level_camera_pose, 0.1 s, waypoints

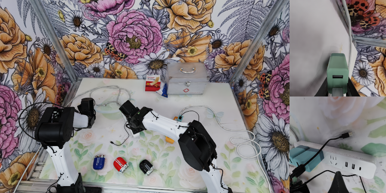R -69 767 418, -19 90 39, 39 43 -81, 0. L -393 804 560, -50 50 71, -26 -87 43, 25. Camera 836, -1 78 62, 100 1 0
R483692355481590539539543419000 L402701390450550571474413543025

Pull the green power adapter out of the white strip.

L402701391450548572473412540042
